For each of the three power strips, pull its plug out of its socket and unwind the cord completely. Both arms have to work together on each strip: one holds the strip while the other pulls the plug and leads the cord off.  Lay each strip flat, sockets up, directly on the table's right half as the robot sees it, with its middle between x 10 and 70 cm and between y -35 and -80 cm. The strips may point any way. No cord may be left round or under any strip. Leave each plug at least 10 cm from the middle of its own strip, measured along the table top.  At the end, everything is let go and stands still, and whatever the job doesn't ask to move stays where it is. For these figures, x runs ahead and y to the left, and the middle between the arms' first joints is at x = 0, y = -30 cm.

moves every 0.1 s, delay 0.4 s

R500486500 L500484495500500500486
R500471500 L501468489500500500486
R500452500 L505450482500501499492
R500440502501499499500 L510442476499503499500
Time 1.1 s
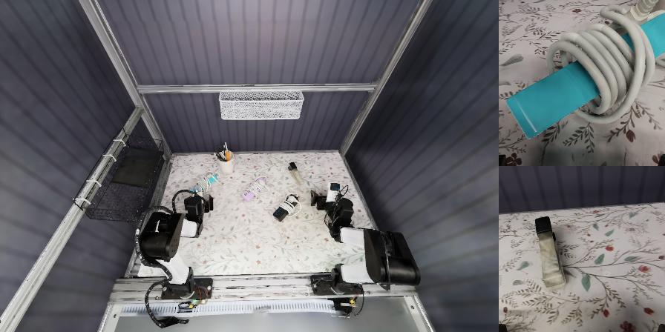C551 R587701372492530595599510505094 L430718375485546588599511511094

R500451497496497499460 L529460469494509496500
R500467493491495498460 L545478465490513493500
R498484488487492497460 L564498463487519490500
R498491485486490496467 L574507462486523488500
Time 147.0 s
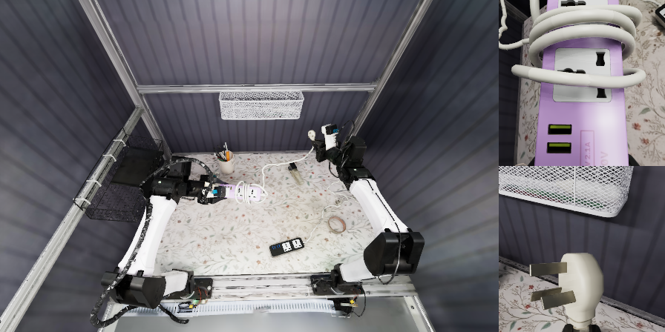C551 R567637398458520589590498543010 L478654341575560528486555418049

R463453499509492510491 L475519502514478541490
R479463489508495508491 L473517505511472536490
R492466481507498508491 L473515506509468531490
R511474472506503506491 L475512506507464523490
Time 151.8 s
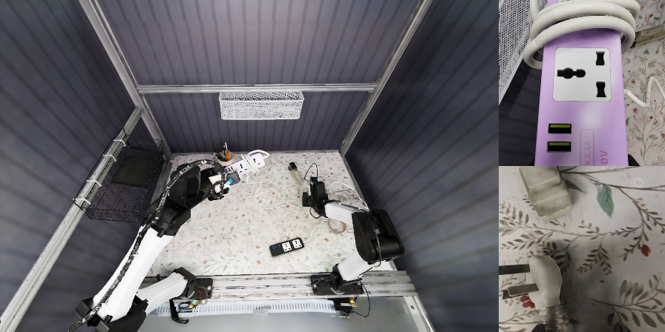C551 R577722375505578562600500492044 L480631348551538577539570440049

R492458465504497501535
R487449455506495501536
R476453447513489503519
R467459444518484504500
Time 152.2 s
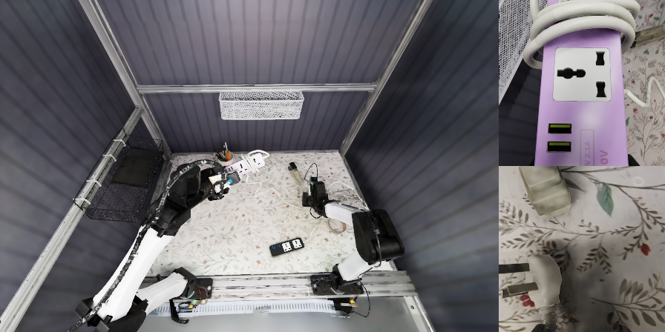C551 R577721374505578562600500492044 L480631348551538577539570440049

R458466444524479505500
R452463450529476506500
R448458457534474508500
R447454460538474509500
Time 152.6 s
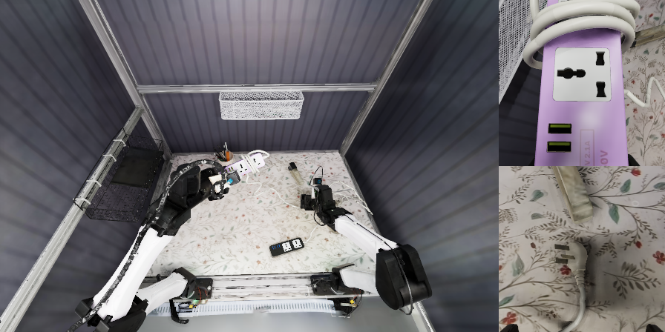C551 R571703362497568573600504500079 L480631348551538577539570440049

R443454467538476510500
R440455474537477512500
R439458488533481514500
R440460497530483516500
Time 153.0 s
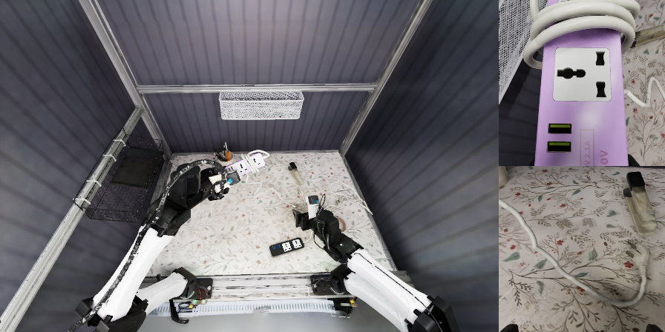C551 R554693343470544585595508530079 L480631348551538577539570440049

R446457502528486518500
R451449501527486522500
R468442498524490522500
R482442497520493519500
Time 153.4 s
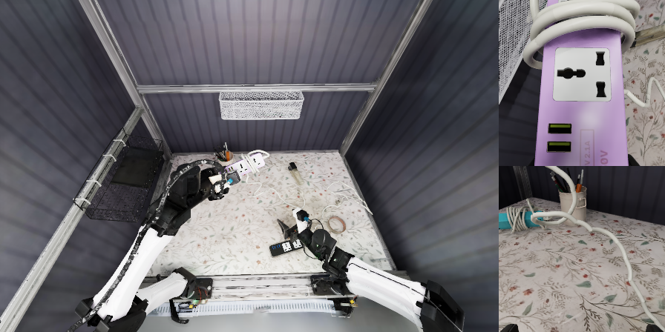C551 R533688334444519581583503556079 L480631348551538577539570440049

R493450496515496515500
R496467496510497509500
R497478496507497505500
R497483496506497504500
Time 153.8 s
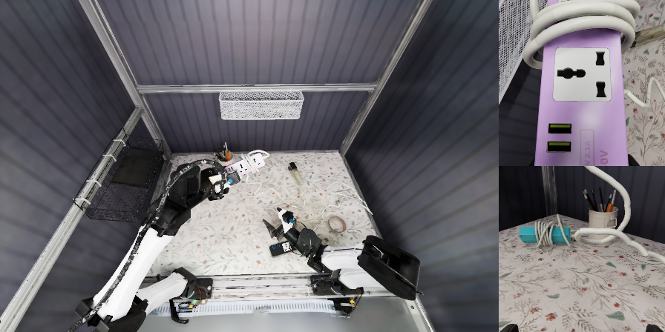C551 R520688336435504576576501565079 L480631348551538577539570440049

R497487497504498503500
R498491498503499502500
R499495499
hold
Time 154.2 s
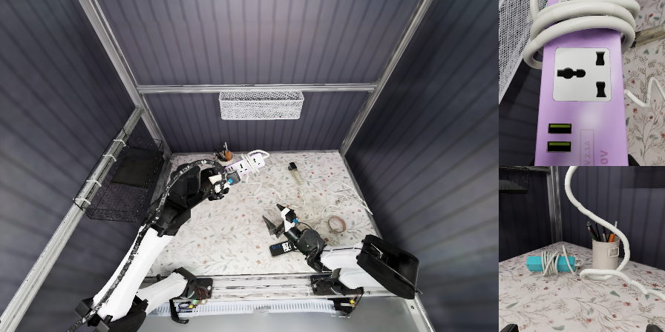C551 R519680336434492575575502566079 L480631348551538577539570440049

hold
R500503500
R500503500
R500503500
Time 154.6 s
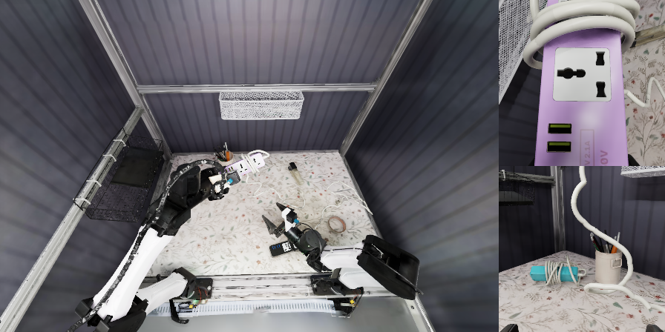C551 R518677335433488573574501567079 L480631348551538577539570440049

R500503500
R500503500
R500503500
R500503501
R501503501
R500505512
R499506523500501498500
R497507535501500498500
R496504541503499499500
R496500528503498500500
R495499526504497500500
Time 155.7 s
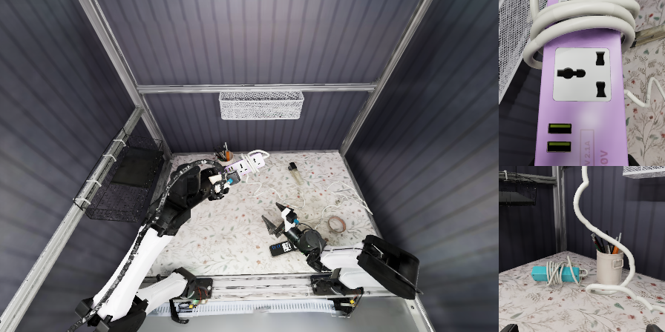C551 R518678336433489573574501567079 L480631348551538577539570440049

R494498529504497500500
R494501533504497499500
R491501536503498499490
R485500532503498499490
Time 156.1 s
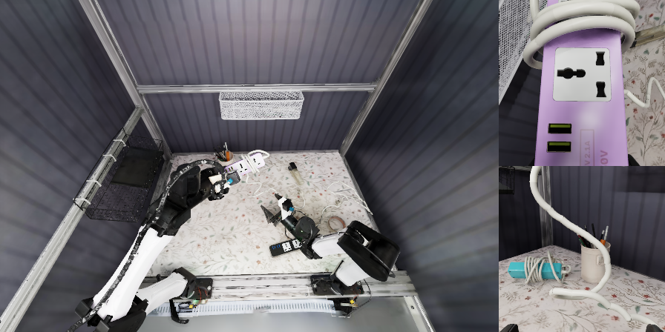C551 R518681349435491575576499565079 L480631348551538577539570440049

R484499527502498499494
R485502524
R487505521
R487508520498500497500
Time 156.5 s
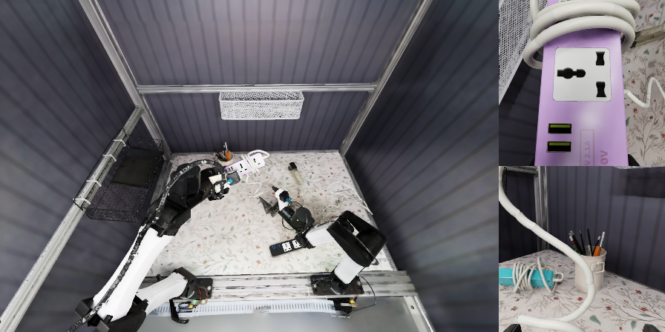C551 R515680360434489574575497566073 L480631348551538577539570440049

R489510517497500497500
R491511514497500497500
R493512511497500497500
R494511511497500497500
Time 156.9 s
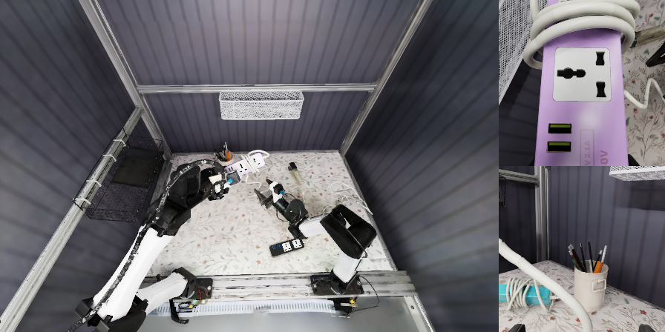C551 R510677367433485573574495567070 L480631348551538577539570440049

R494511510497500497500
R494510510497500498500
R493511510497500498500
R495512509497500498500
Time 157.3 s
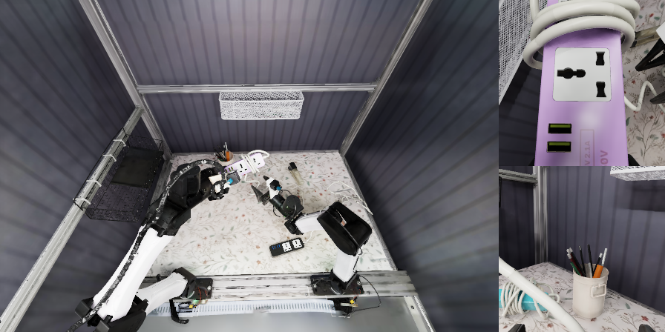C551 R507677371433485573574495567070 L480631348551538577539570440049

R497512507497500497460
R499511504497500498460
R500511504498500498460
R500510503498500498468
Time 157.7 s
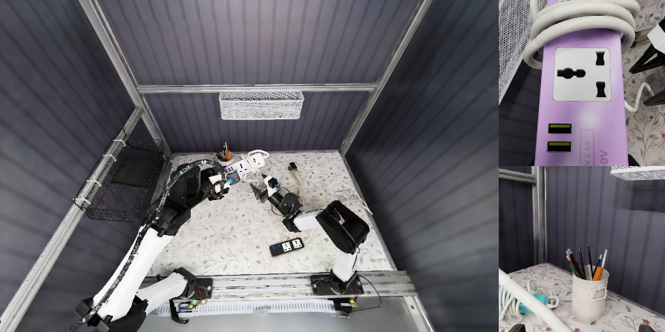C551 R505676373433485573574495567070 L480631348551538577539570440049

R500509503498500498478
R500507503498500499492
R500505502499500499493
R500504501499500499493
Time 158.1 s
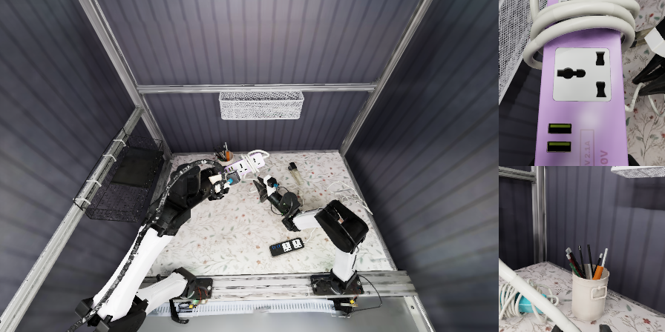C551 R505677374433486573574495567015 L480631348551538577539570440049

R500503501
R501502501
hold
hold
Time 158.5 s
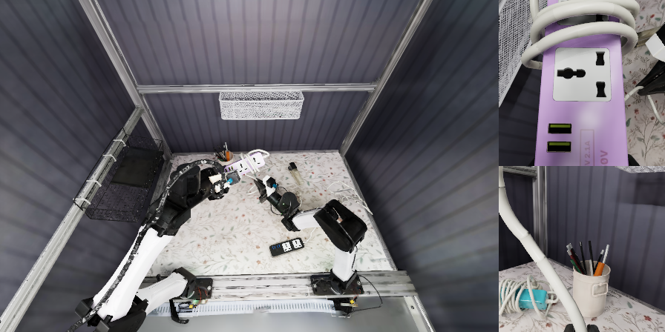C551 R504679374433488573574495567008 L480631348551538577539570440049

hold
R512495502493500496493 L498515496495506494490
R524489503487500491493 L496529493491513489490
R538478505480500487493 L496546488486523482490
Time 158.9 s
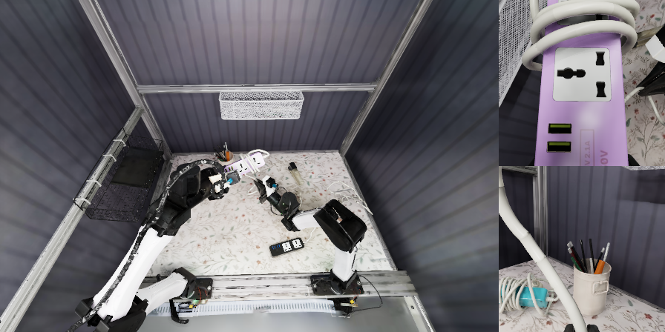C551 R504679374432488573574495567008 L480631348551538577539570440049

R546467503477500485493 L501554481483531477490
R539468504476498485493 L508548477482538479490
R530477505475496484493 L513540474483543483490
R515487506479495487493 L516522475489543496490
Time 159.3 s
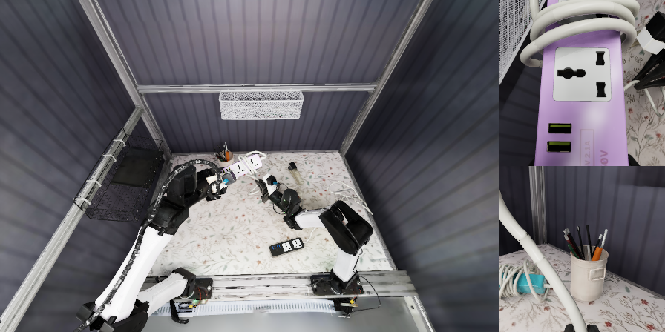C551 R508680376433499574574495567008 L477636349555539574540565436049

R506489507483494491493 L514514474492541507490
R499477506490495495493 L511501474500535517490
R495465508495495498493 L507500471504529522490
R496453504499497501493 L505508469506520527490
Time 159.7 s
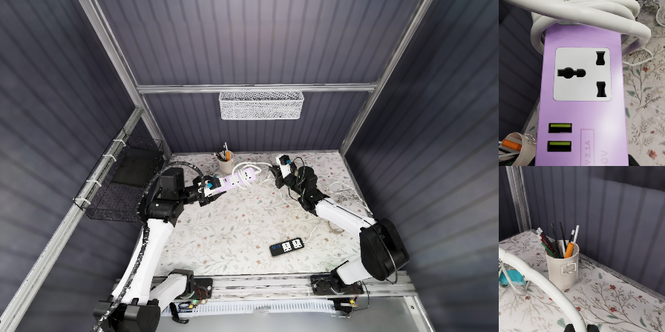C551 R522663383436518575576498565008 L474652348577540549530545416049

R497445499501497502493 L502516472507513532490
R499441490504498505493 L497519479509503534490
R499440483506499506493 L493516485511496535490
R500445475507499508493 L489511488514489533490
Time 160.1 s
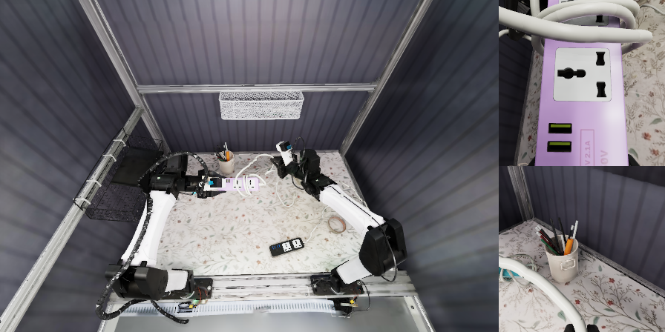C551 R522654387435528570574501568008 L476651347580553529495553416049

R501439467508499510493 L487507491516483532490
R502433462511500511493 L484507496515476528490
R502431460513500512493 L482511501513471526490
R506440464512501511493 L480514505510465522490
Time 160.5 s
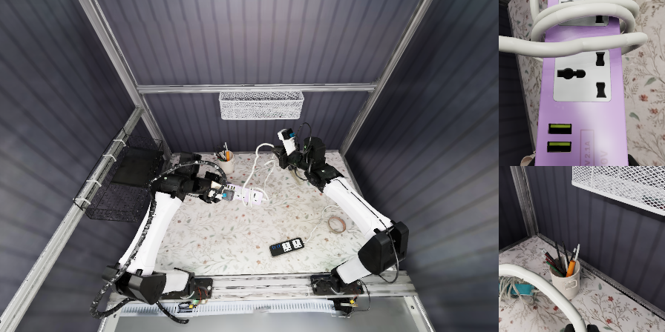C551 R522639387433525570573501569008 L479654343562571533471560425049

R511451468510502509493 L479512506510461519490
R518465474507504507493 L478511505510457513490
R523476476505506505493 L478511505509455510490
R531490477503507503493 L477512505510454505490
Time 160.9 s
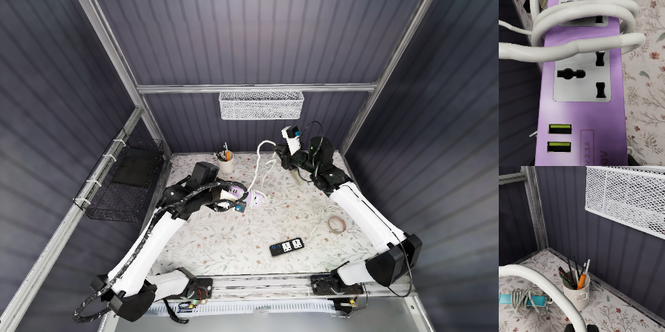C551 R521627378431516570571502570008 L480653341536575555465566433049

R537499478501508502493 L477509503512454501490
R546511479498510500493 L477503501517457494490
R549519479497511498493 L478498500521459490490
R548532479494510496493 L479497500524464485490
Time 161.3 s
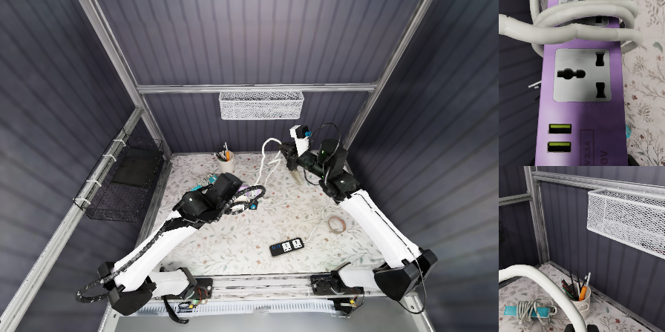C551 R525619371432510572573501569008 L480654342507571570482570431049

R545544481492509494493 L481501500525468484490
R537557486491507493493 L484503500526475480490
R530566490492505493493 L486497500528482476490
R517571498494502494493 L488490500529492470490
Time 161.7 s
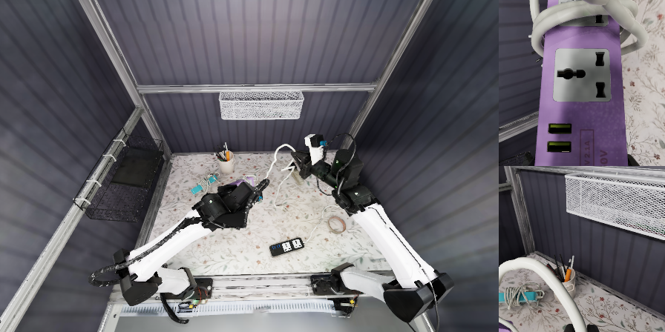C551 R539625366440515579580502560008 L478655344486561578514579440049

R507569505497499496493 L490484501529499466490
R496558514502497497493 L495483503526509464490
R490550522504496499493 L501483505522518464490
R485537530507495499493 L508486506514529465490
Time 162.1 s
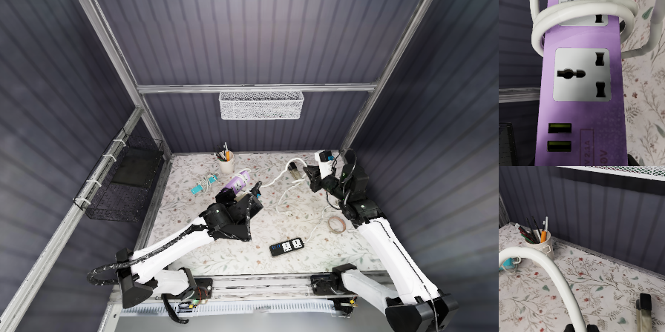C551 R553646364451530582586504551008 L476659344480549585540583462049

R482526533508495500493 L514486504510538467490
R480511537510495501493 L521488501504547472490
R479502538511495501493 L527492496499555477490
R480488540511495502493 L532497490494561485490
